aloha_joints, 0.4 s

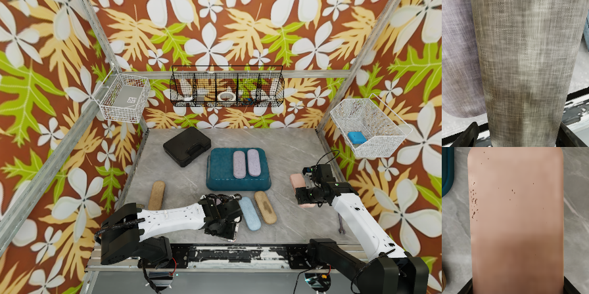R joints 1 60 43 -52 1 -2, 226 -301 100, 35 -1 -94, 5 -100 2, 67. L joints -68 80 48 -48 3 -54, 90 61 59, 2 -19 -98, -24 -95 18, 70. Camera -117 63 864, 64 1 -77, 0 -100 -1
[-1.178, 1.396, 0.841, -0.833, 0.053, -0.941, 0.75, 0.014, 1.052, 0.753, -0.912, 0.017, -0.030, 0.72]

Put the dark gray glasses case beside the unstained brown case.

[-1.176, 1.430, 0.829, -0.776, 0.032, -0.926, 0.45, 0.012, 1.049, 0.760, -0.868, -0.012, -0.030, 0.55]
